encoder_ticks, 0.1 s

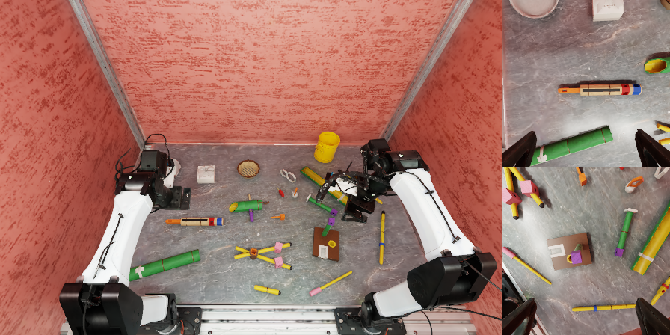R joints 5 87 91 -85 -12 -62, 278 -243 220, 12 21 -97, 92 -38 3, 91. L joints 0 76 74 -65 0 0, 297 305 205, 39 0 -92, 0 -100 0, 94. Camera -116 61 883, 63 -1 -77, 0 -100 1
2107,3036,3079,1076,1907,1348,91,2049,2913,2894,1308,2051,2048,94

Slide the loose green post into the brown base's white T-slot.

2126,3048,3047,1081,1883,1253,51,2049,2913,2894,1308,2051,2048,94
